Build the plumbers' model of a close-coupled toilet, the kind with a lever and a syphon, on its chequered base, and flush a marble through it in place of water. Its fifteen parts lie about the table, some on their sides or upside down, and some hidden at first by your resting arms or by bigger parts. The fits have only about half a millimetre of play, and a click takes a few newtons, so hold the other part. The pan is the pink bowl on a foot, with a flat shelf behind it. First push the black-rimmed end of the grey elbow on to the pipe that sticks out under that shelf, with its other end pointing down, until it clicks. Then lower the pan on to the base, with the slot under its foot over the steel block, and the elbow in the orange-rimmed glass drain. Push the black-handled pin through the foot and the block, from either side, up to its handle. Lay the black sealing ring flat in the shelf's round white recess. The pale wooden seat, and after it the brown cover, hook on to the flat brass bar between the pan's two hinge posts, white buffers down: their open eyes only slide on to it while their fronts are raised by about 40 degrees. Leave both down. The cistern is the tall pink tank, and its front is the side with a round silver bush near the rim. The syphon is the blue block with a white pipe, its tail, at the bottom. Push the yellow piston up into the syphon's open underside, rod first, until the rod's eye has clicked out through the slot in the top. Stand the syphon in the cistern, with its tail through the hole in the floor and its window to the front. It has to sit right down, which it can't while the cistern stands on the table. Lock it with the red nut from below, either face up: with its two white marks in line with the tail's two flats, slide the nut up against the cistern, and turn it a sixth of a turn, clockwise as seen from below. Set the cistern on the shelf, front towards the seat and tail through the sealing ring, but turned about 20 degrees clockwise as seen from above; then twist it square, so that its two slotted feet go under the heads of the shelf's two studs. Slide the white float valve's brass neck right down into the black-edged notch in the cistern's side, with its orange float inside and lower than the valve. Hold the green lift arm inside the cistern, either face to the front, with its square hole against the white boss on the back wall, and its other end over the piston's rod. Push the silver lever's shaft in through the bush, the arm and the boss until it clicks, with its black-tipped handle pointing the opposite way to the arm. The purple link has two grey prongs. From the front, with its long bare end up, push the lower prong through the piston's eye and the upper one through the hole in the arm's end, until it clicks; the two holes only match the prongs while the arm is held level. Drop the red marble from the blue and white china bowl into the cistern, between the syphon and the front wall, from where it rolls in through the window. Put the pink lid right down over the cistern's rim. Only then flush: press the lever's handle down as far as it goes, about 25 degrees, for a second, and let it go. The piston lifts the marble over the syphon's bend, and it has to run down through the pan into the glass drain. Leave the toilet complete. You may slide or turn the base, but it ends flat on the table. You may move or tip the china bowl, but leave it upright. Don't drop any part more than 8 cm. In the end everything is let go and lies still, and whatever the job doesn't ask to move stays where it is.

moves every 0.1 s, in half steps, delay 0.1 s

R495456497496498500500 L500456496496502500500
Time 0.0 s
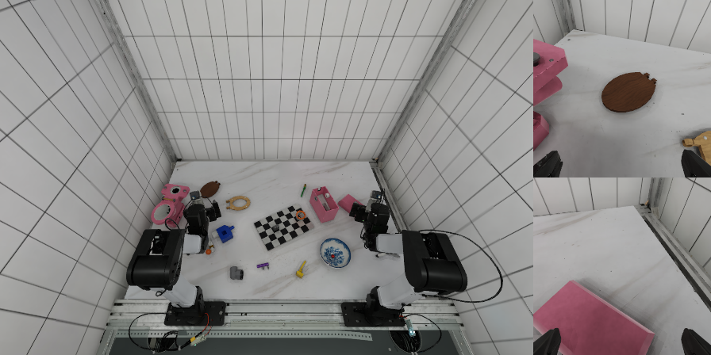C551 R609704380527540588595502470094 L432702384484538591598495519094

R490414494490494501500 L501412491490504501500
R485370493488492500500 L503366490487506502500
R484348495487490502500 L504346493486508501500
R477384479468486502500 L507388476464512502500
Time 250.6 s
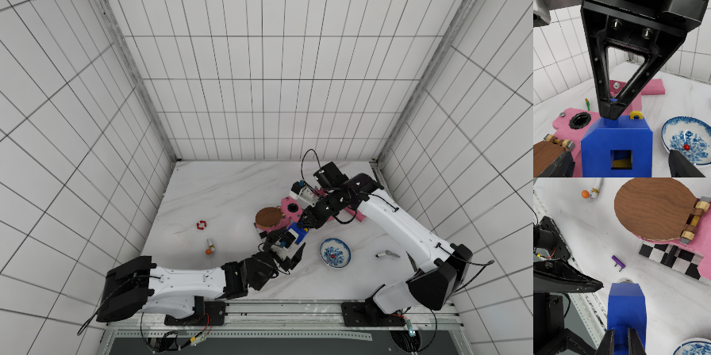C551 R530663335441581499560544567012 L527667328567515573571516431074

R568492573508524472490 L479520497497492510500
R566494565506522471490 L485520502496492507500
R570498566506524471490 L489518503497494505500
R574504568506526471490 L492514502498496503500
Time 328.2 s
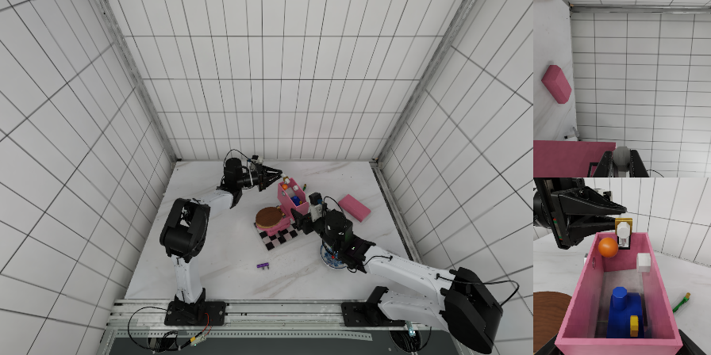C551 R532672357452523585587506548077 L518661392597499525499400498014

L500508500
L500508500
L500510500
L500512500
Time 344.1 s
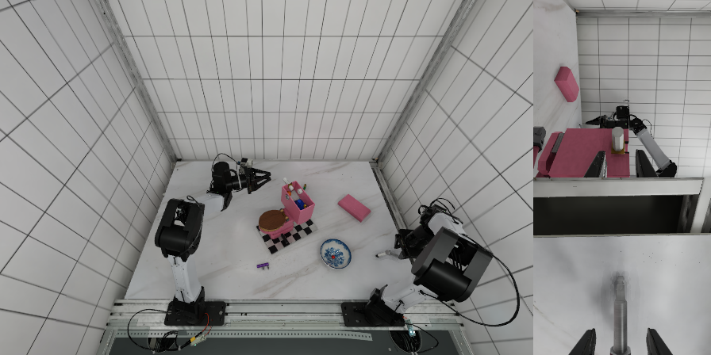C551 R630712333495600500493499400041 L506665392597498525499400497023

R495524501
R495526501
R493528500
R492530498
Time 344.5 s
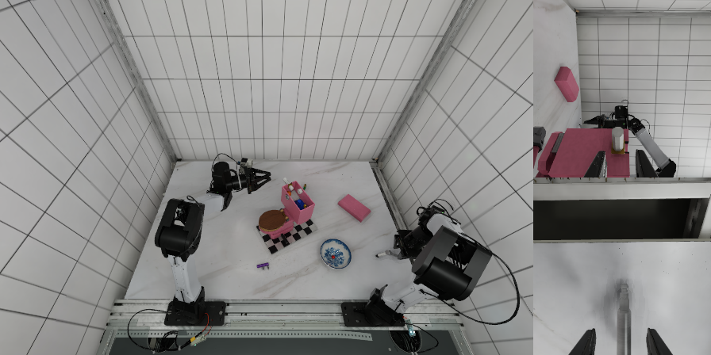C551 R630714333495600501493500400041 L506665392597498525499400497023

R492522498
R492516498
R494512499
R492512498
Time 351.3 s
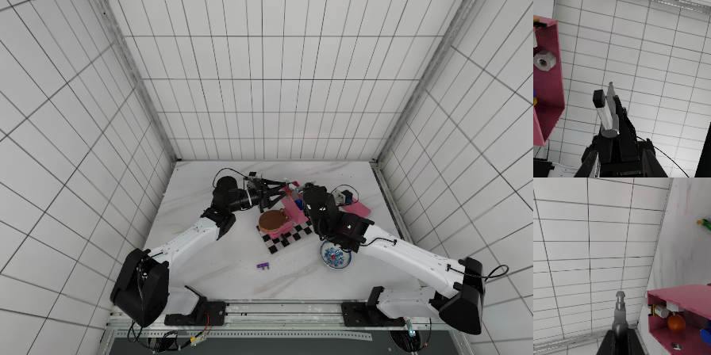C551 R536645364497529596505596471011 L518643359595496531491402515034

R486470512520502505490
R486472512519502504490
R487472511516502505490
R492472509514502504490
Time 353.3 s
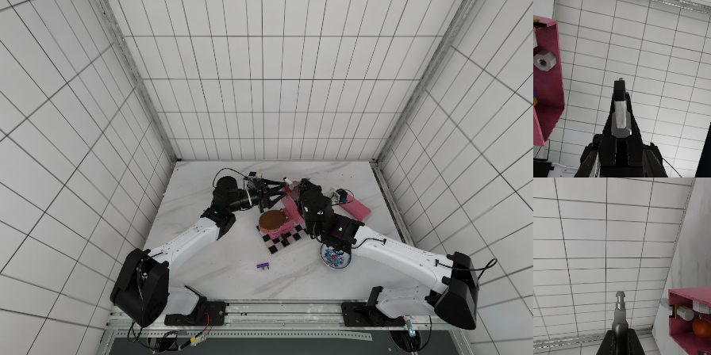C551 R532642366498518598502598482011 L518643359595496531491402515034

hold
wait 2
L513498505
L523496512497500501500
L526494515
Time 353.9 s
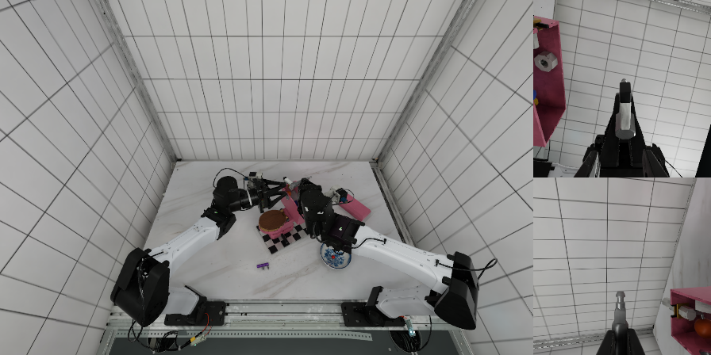C551 R532642366498518598502598482011 L519644360595497531491402516034

L527482514500500500500
L521472512
L519472511
L517478510
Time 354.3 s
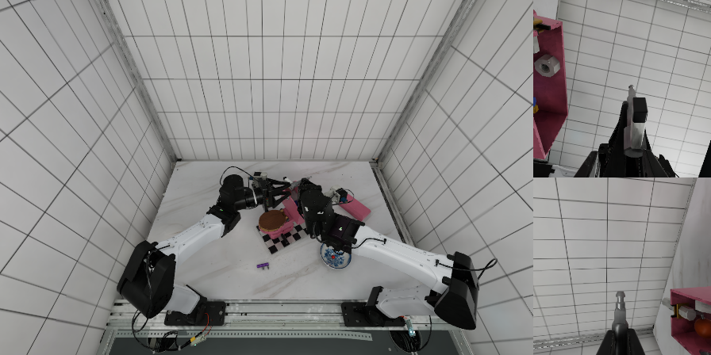C551 R532642366498518598502598482011 L523645361595498530492402517034

L517482510
L519482511
L517482510
L511482509
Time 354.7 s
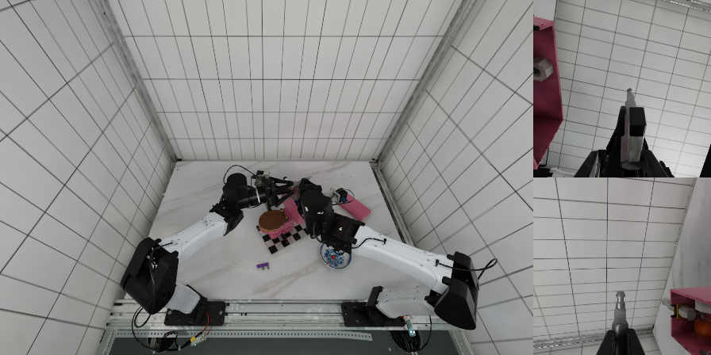C551 R532642366498518598502598482011 L525645362595498530493402517034

L506482506
L503482507
L504482505
L504482505
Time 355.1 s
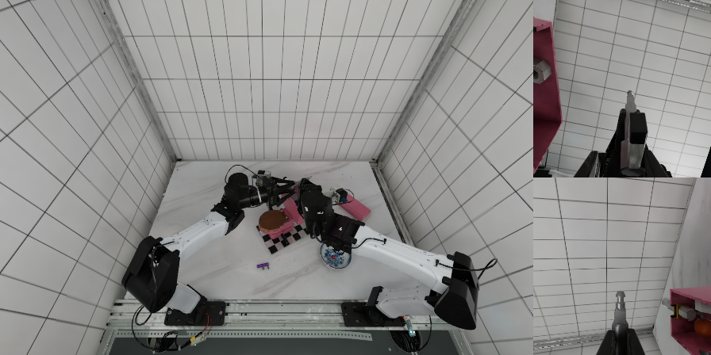C551 R532642366498518598502598482011 L526645362595498530493402517034

L502484504
L501492503
hold
hold
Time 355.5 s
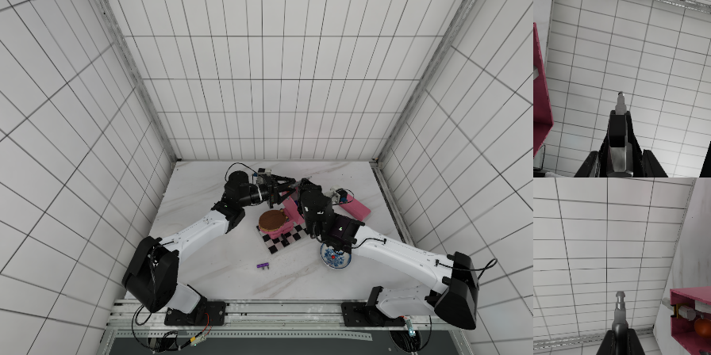C551 R532642366498518598502598482011 L526642363595497531492402516034

hold
hold
L500498500500500500466
L500498500500500500466
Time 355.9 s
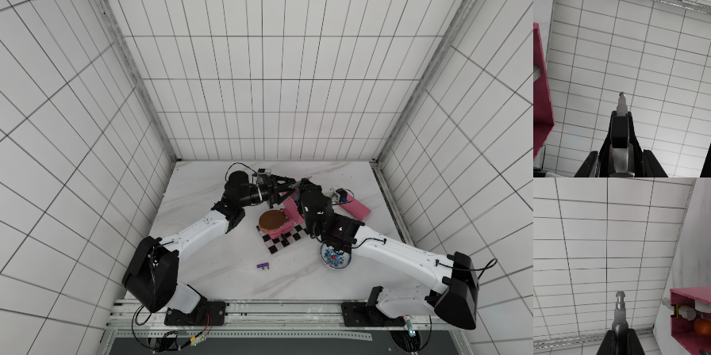C551 R532642366498518598502598482011 L526643363595498531492402517026

L500498500500500500484
L500498500500500500484
L500498500500500500484
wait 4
R500498500500500500530 L501500498
R502496501502500501530
R502496501502500501522
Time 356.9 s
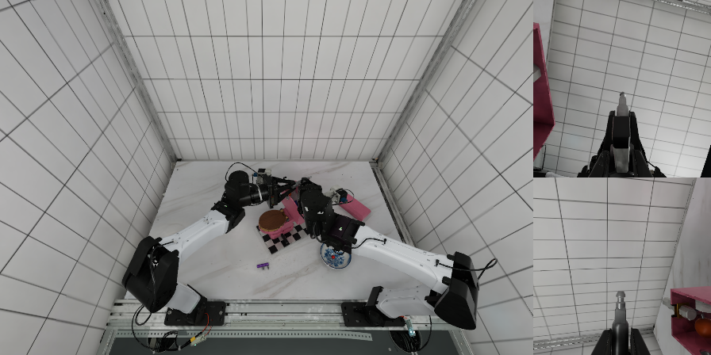C551 R532642366498518598501598482028 L526643363595498531492402517018

hold
R503488483
R504480465
R503476455 L472506492504502500490
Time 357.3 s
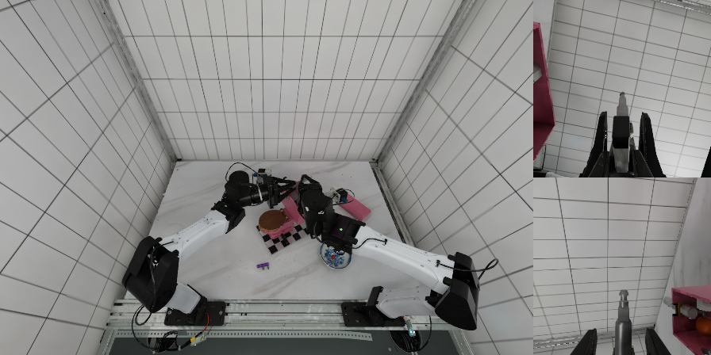C551 R532641365497518598501598482039 L526643363595498531493402517018

R509478454 L444514485510504503490
R513486463498508496500 L426520476514504504490
R522506499493502484500 L414526469519506504490
R528520531489496475500 L420526459524512503490
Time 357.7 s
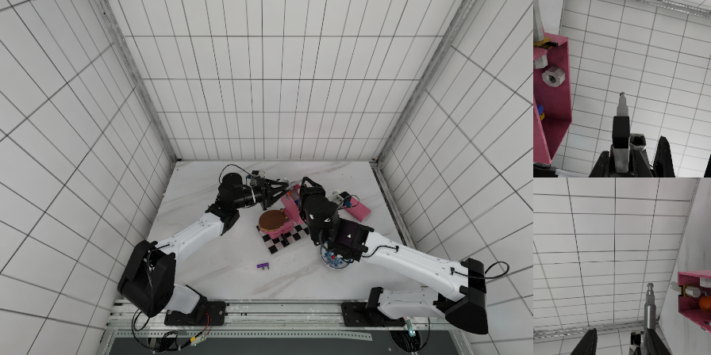C551 R532636359494516598500599484039 L519646363595500532494401516018

R531528546486492468500 L430530458524514503490
R528530554487486464500 L436542459521514503490
R516530554486478461500 L440550460521514503490
R510534553484476460500 L445550460522514502490
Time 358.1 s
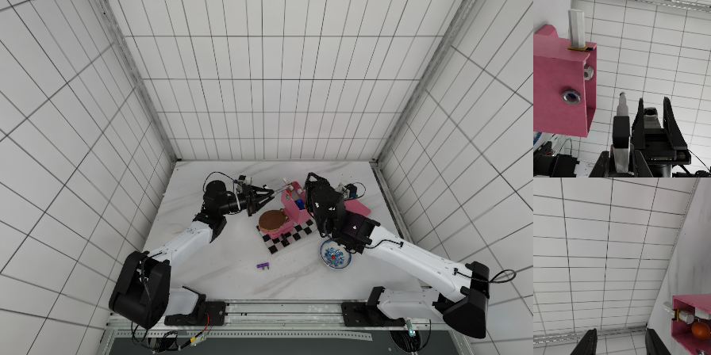C551 R538637365495521598510597479039 L508653360595500530496401510018

R507540555483474459500 L445554460522514502490
R504544556481472458500 L446552461524514503490
R505548554483474459500 L450552463522514502490
R510550562480472455500 L466536471518512501490
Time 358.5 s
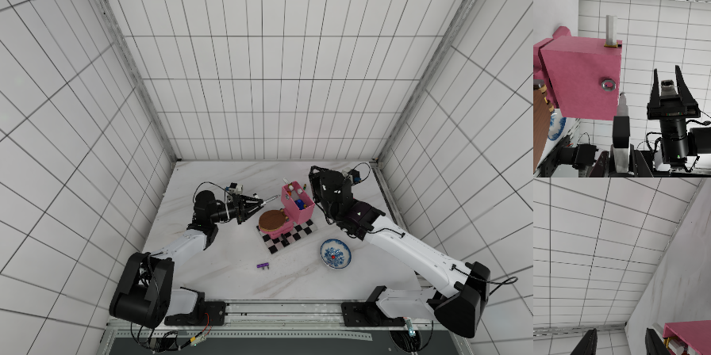C551 R542639374490528595527593475039 L499662356596499528498400503018

R512550570479470453500 L484520476513510501490
R508542554483474462500 L495506478512508500490
R508546554483472459500 L496504484507506500490
R512550558480470455500 L495508485
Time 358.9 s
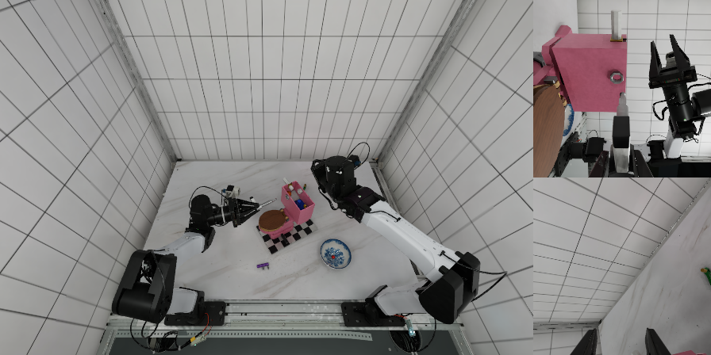C551 R545643384487537592545585472039 L496664355597497525498400498018

R507542551482476464500 L494512487
R515552556481478461500 L495512490
R515562556477474456500 L496506495
R512552547481478465500
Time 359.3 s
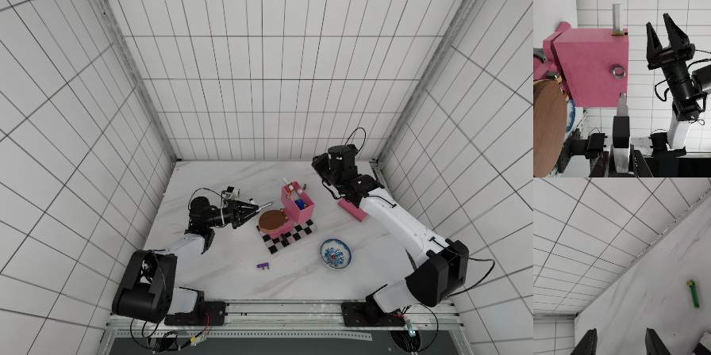C551 R548647393484546588561574472039 L496665353597497523498400497018

R517568550479482462500
R514580546475482460500
R509570543478484466500
R512586542477488465500
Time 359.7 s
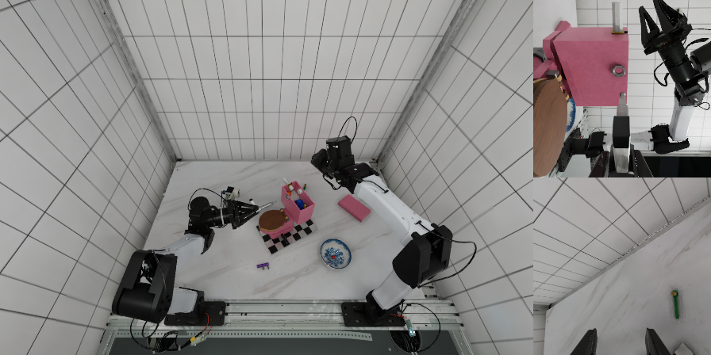C551 R549652401485554583575561473039 L496665353597497523498400497018

R511598537472490465500
R508596537474492466500
R505608534474498466500
R507616523474502466500
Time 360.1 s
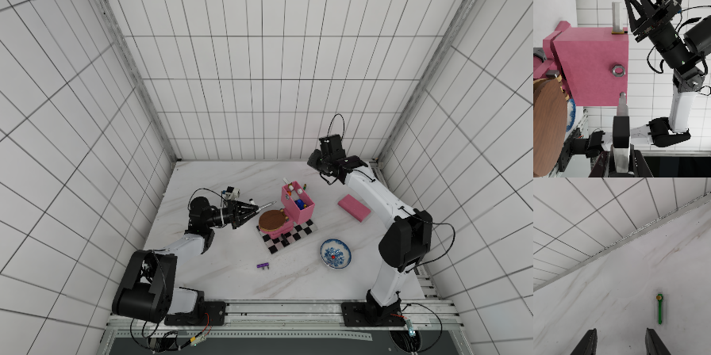C551 R549663407489564576584547473039 L496665353597497523498400497018

R502618520474506466500
R503594514479506473500
R497594512479504473500
R496596511480506472500
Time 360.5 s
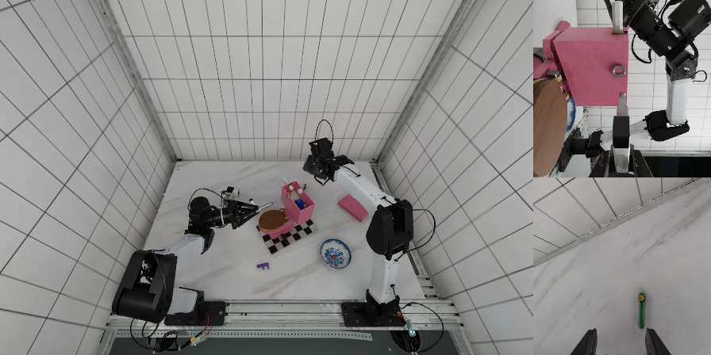C551 R549676410498573568588533467039 L496665353597497523498400497018

R495604516478506471500
R498600508479506473500
R503596502479506473500
R506580501482506475500
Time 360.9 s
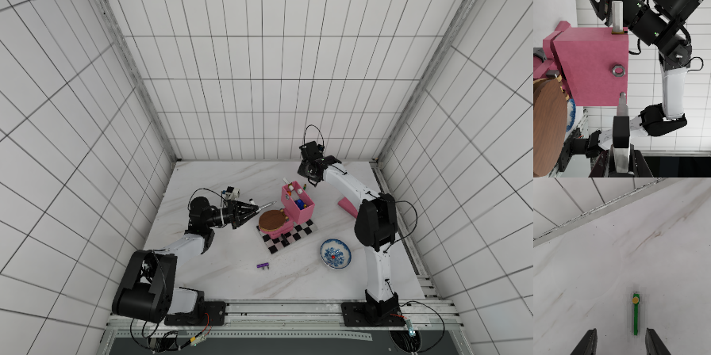C551 R547688413506578563591522464039 L496665353597497523498400497018

R504568505485506479500
R504566500486506480500
R505566496485506482500
R506562494487504483500
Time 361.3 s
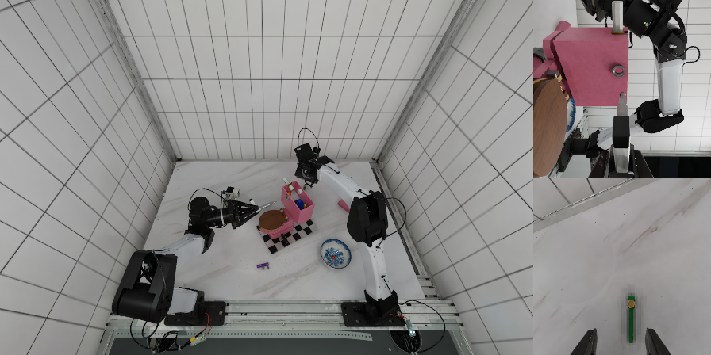C551 R546694415512580559591515462039 L496665353597497523498400497018

R505556496488504486500
R505554496488504486500
R505554496488504486500
R505556496488504486500
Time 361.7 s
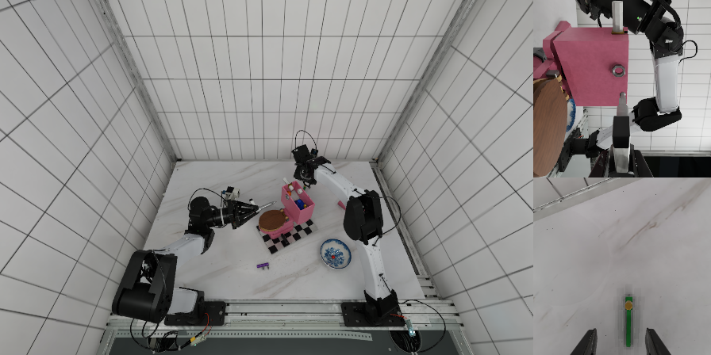C551 R546697416515581557591511461039 L496665353597497523498400497018

R505552491489504487500
R506546490491504488500
R506540490492504490500
R506538490492504490500
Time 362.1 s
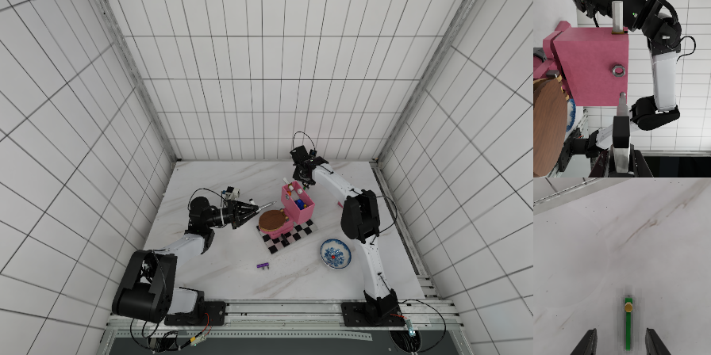C551 R546699416517581556592508461039 L496665353597497523498400497018

R508538491492504490500
R508538491492504490500
R507536492493504491500
R503524495494502494500
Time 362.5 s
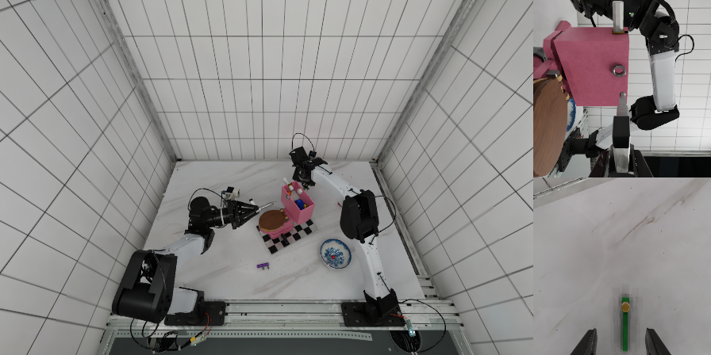C551 R546702415519582554591505460039 L496665353597497523498400497018

R502510497
hold
R501494503
R499494502
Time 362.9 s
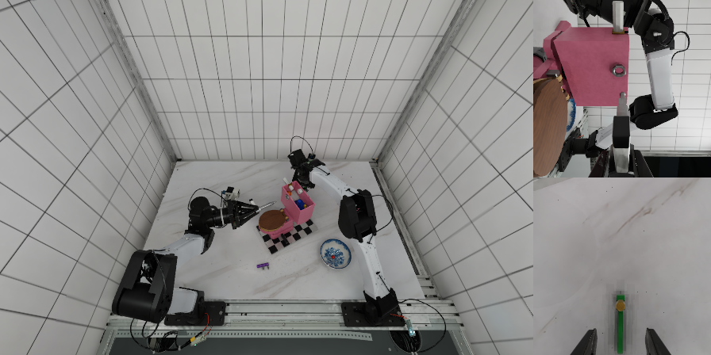C551 R547704414521583552591502459039 L496665353597497523498400497018

R499496502
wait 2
R505518510502500501500
R510532518
R512544523503502502500
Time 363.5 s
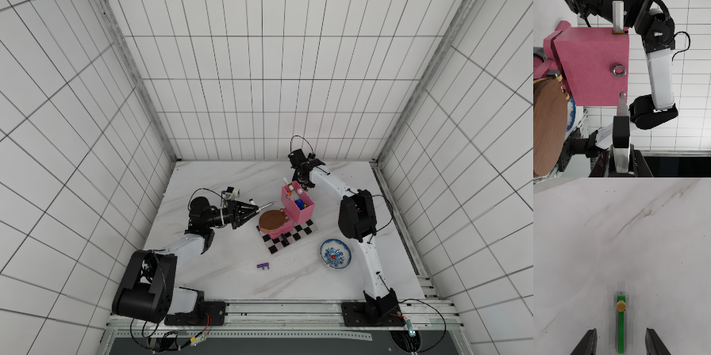C551 R546704415521582553591503459039 L496665353597497523498400497018

R513554522
R516556516
R519548516
R517538515
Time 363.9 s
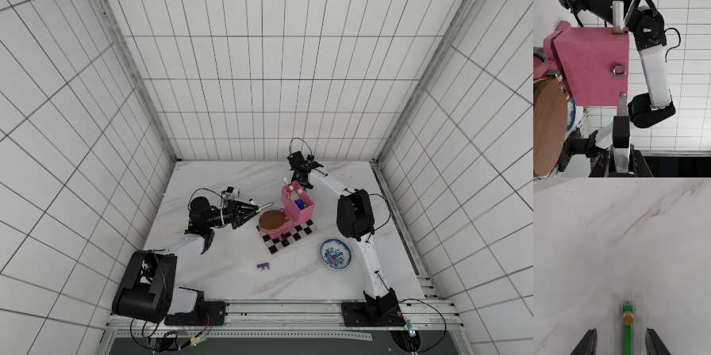C551 R546709417521582554591504459039 L496665353597497523498400497018

R514530511
R513530510
R513532510
R514536511
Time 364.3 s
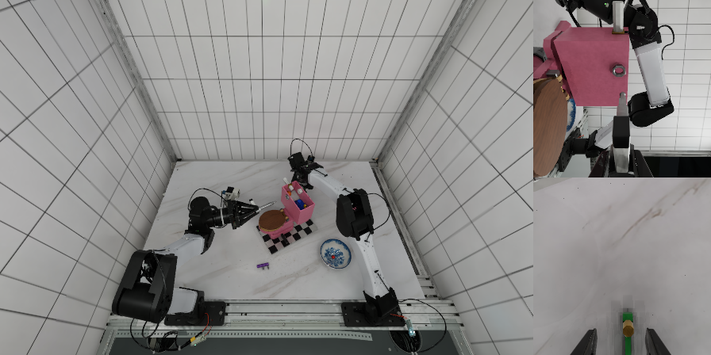C551 R546711419521581554591505458039 L496665353597497523498400497018

R515536509
R514528508
R513520505
R511518504
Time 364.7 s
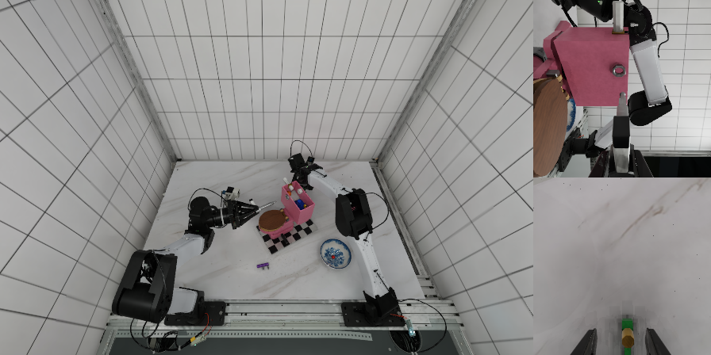C551 R547713419521581554591504458039 L496665353597497523498400497018

R511518504
R511518504
R511518502
R505516499
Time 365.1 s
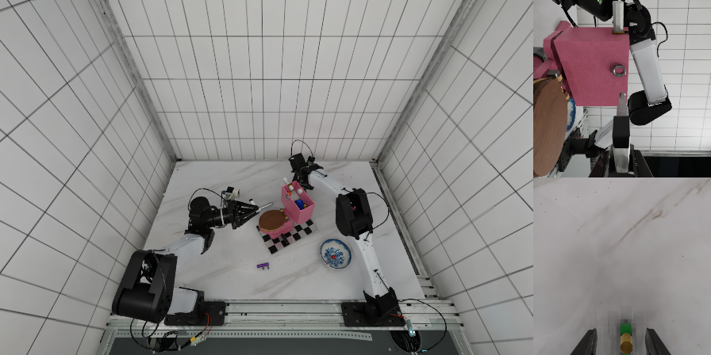C551 R548714420521581555591505458039 L496665353597497523498400497018

R499512497
R497504498
R497500498
hold
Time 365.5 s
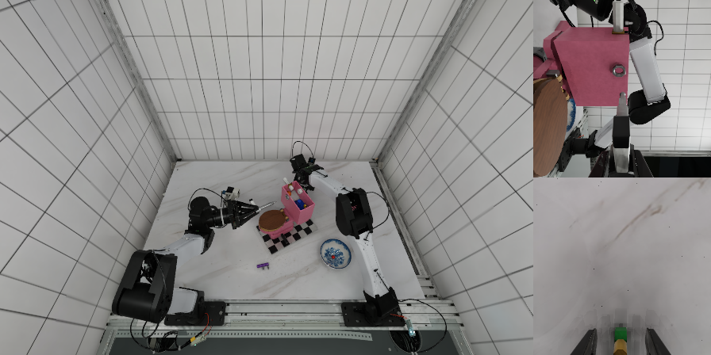C551 R549716420521582553591504459039 L496665353597497523498400497018

hold
R497496501
R497494501
R497494501
R499494502
R500496500
R500496500
R500496500
R502496501
R502496501
R500496500
R499496502
R500496500
R500496500
R500496500500500500461
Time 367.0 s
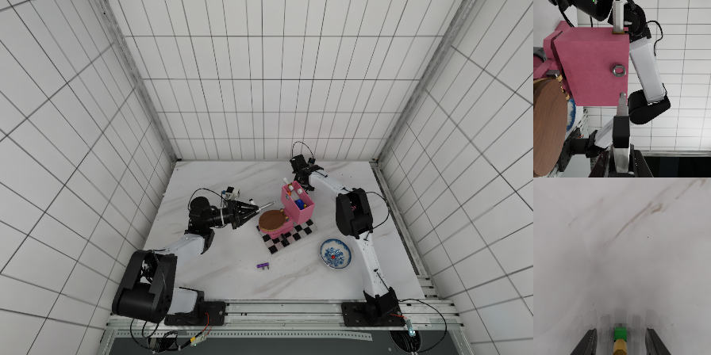C551 R549716420521582553591504459039 L496665353597497523498400497018

R500496500500500500461
R502496501500500500483
R500496500500500500493
R500496500500500500493
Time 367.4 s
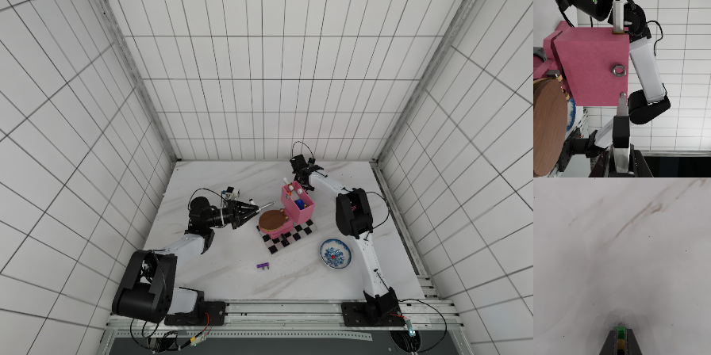C551 R549716420521582553591504459008 L496665353597497523498400497018

R499496502500500500493
R500496500
R500496500
hold
R499496502
R499496502
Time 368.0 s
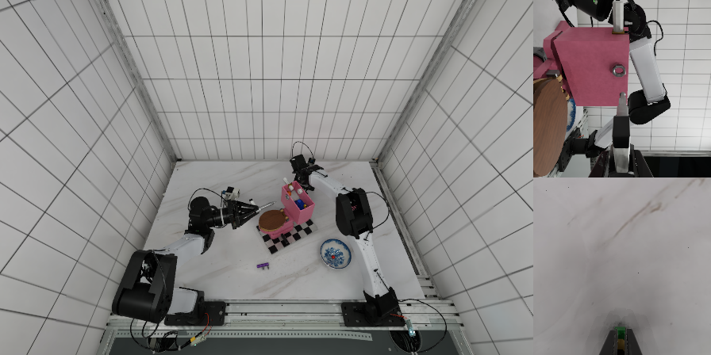C551 R549716420521582553591503459008 L496665353597497523498400497018

R499496502
hold
hold
R502470497500498500493 L516504508
R503442490500496500493 L533506515
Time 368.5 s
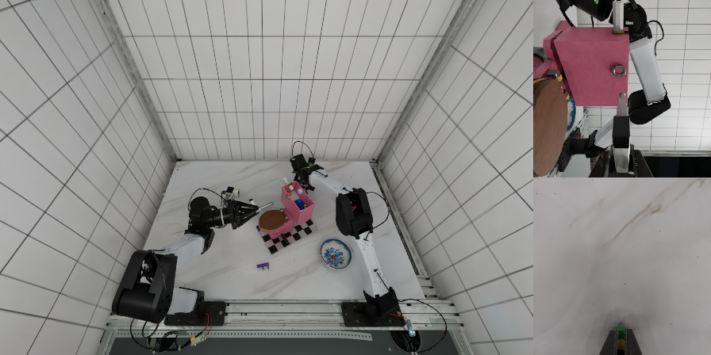C551 R549716420521582553591503459008 L496665353597497523498400497018

R503426488500494500493 L540508519
R507406474501488498493 L539504524
R511390462501482498493 L534492529505498499490
R514386450500476496493 L532484528508498498490
